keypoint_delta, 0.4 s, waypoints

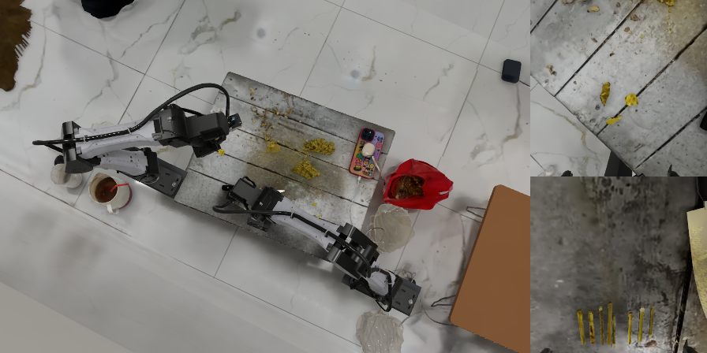R -1 1389 146, -4 100 3, 36 -2 93, 69. L -146 1241 337, 25 95 19, 38 9 -92, 50. Camera 1428, 0 98 18, 100 0 0

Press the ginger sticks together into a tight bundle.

R497528502510498486515501494 L500500500502500496498500504
